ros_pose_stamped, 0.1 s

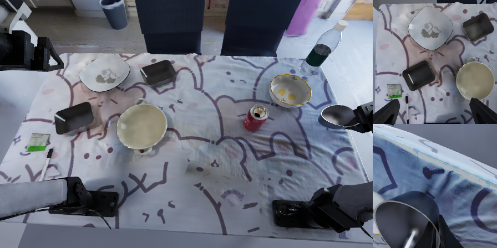R 265 -492 68, 25 13 -96, -89 -36 -28, 4. L 273 369 308, 46 -2 -89, -1 -100 2, 92. Camera -32 5 617, 46 5 -89, 5 -100 -3
right_pose: {position: {x: 0.2650, y: -0.4920, z: 0.0681}, orientation: {x: -0.823, y: 0.551, z: -0.067, w: 0.123}}
right_gripper: {position: 0.0043}
left_pose: {position: {x: 0.2735, y: 0.3691, z: 0.3083}, orientation: {x: 0.972, y: 0.000, z: 0.236, w: 0.009}}
left_gripper: {position: 0.0920}

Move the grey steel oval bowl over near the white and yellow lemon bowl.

right_pose: {position: {x: 0.2731, y: -0.4968, z: 0.0563}, orientation: {x: -0.822, y: 0.548, z: -0.084, w: 0.129}}
right_gripper: {position: 0.0000}
